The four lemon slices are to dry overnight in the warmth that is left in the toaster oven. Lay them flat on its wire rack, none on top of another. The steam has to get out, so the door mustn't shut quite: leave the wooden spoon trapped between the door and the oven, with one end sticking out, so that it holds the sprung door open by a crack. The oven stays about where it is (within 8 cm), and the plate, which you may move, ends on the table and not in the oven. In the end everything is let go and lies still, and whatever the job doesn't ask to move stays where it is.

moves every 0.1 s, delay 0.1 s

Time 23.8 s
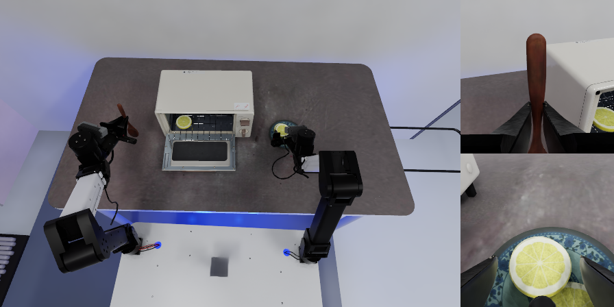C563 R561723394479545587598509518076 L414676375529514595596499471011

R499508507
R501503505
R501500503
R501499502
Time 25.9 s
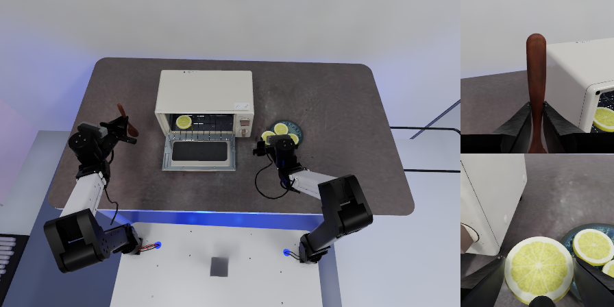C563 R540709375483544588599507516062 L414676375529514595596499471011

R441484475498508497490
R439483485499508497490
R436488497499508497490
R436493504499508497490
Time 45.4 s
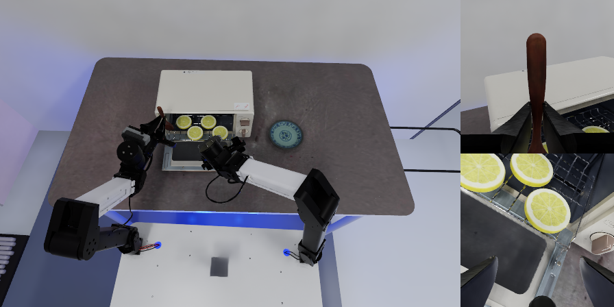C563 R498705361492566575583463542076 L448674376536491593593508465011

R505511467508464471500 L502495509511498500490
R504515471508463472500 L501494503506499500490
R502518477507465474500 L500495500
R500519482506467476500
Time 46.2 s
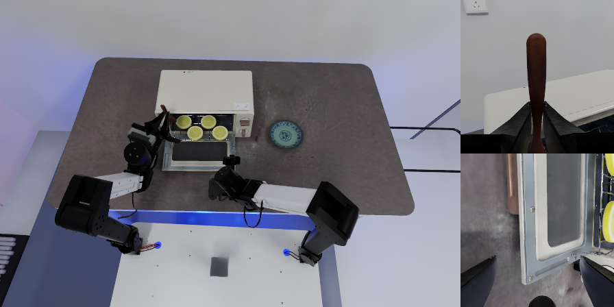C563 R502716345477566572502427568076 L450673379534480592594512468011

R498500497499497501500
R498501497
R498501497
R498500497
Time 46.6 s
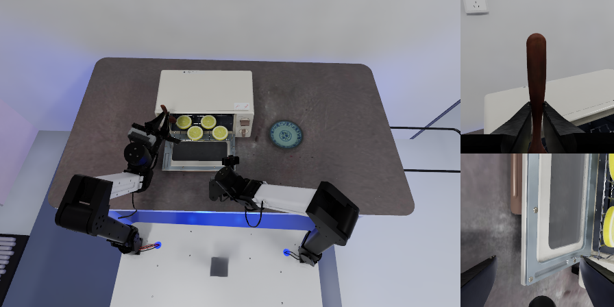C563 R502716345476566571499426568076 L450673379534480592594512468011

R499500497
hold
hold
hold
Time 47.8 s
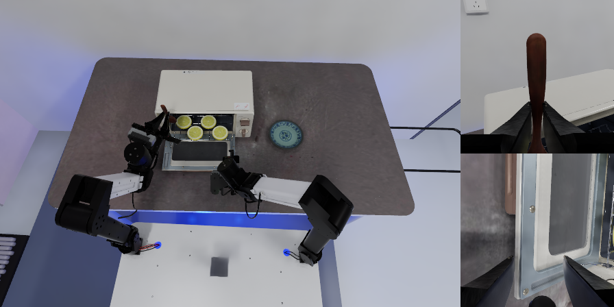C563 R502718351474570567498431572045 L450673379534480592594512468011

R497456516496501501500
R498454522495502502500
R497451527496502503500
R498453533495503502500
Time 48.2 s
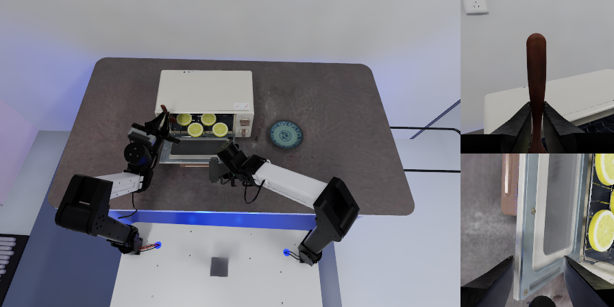C563 R501705354474578557496440580045 L450673379534480592594512468011

R498460534494502501500
R500472531492501499500
R501481528489499498500
R501490526492499498500
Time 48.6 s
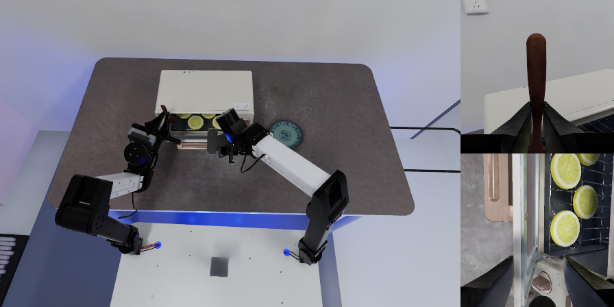C563 R500690368474581552501446584045 L450673379534480592594512468011

R501495523496499498500
R501496517498499498500
R500495512
R500491505
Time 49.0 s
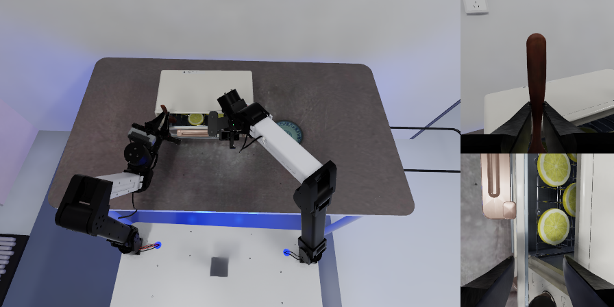C563 R501686377474583549501449586045 L450673379534480592594512468011

R501488499
R505484493
R509482489
R507489491
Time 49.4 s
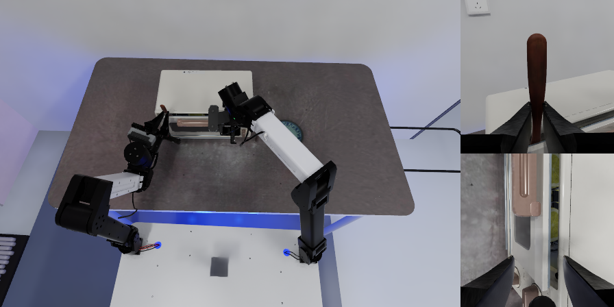C563 R502680377474584549501450587045 L449672379533479592594512469011

R503494495
R500501498
R500502498
hold
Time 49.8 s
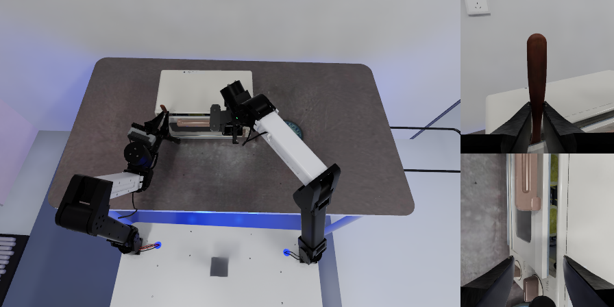C563 R503677376474584548501450587045 L449672379533479592594512469011

hold
hold
hold
hold
hold
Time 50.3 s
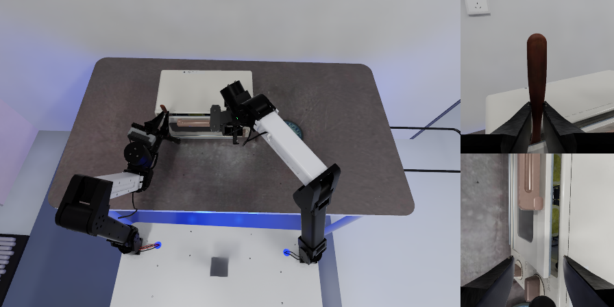C563 R503678375474584548500451587045 L449672379533479592594512469011

R508497495500500500540 L501500500500501500540
R516493489500500500540 L501500500499501500540
R524487482500500500529 L496499490500500500540
R527485479501500500510 L491497481500498500540
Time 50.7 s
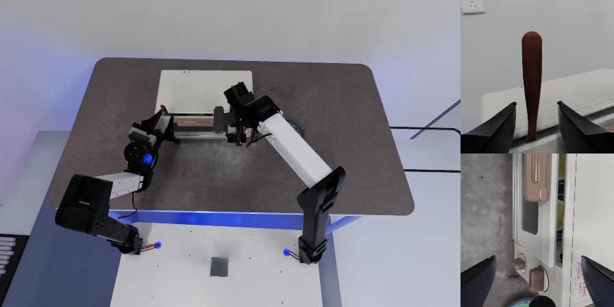C563 R507676373475584547500451587082 L450673379535481592593513467046

R524489481 L488489470501499499535
R520492485 L485484463500499499521
R510496492 L487486468500499500507
R504499496 L490490475
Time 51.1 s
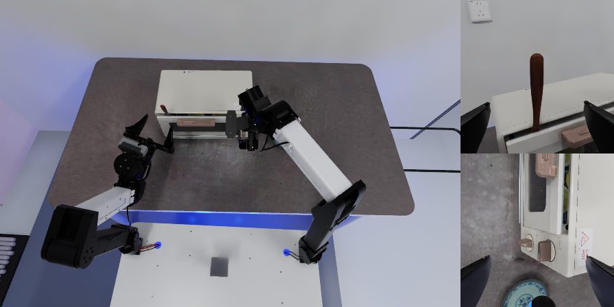C563 R515671366475584548500450587087 L446668367534479592594513468087

L494497487
L497499496
hold
hold
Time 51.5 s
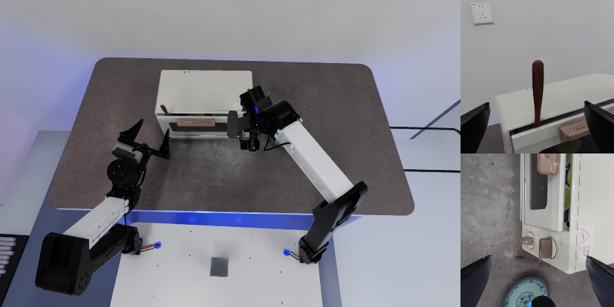C563 R515672366475584548500450587087 L444667362534480592594513468087

L499498500
L499498500
hold
hold
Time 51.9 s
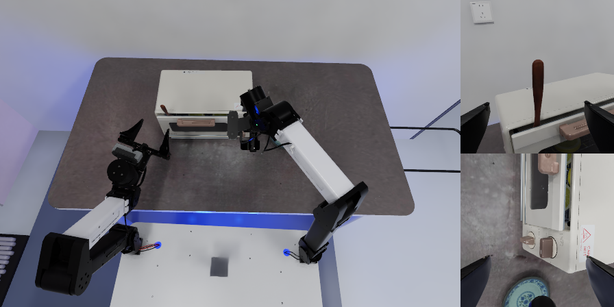C563 R516672366475584548500450587087 L444667362534480592594513468087

hold
hold
hold
hold
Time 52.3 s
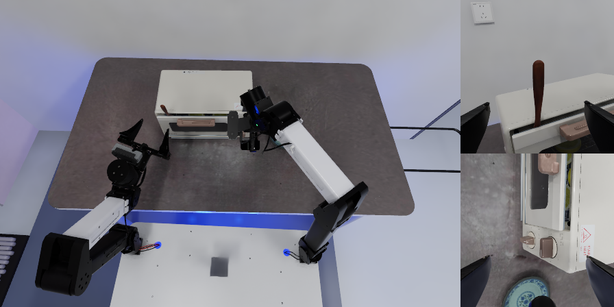C563 R516672365475584548500450587087 L444667362534480592594513468087

hold
hold
hold
hold
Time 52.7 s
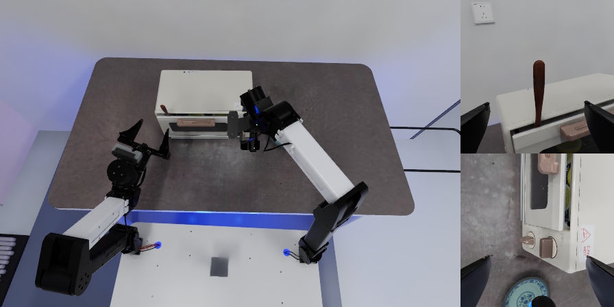C563 R516671366475584548500450587087 L444667362534480592594513468087

hold
hold
hold
hold
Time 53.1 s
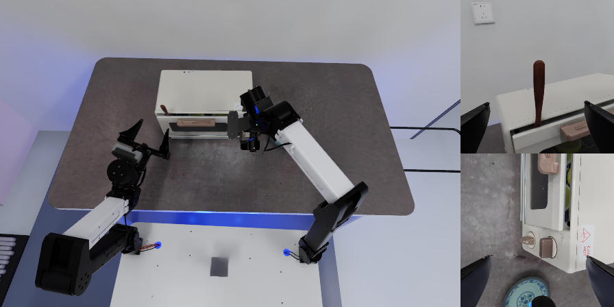C563 R516671366475584548500450587087 L444667362534480592594513468087

done
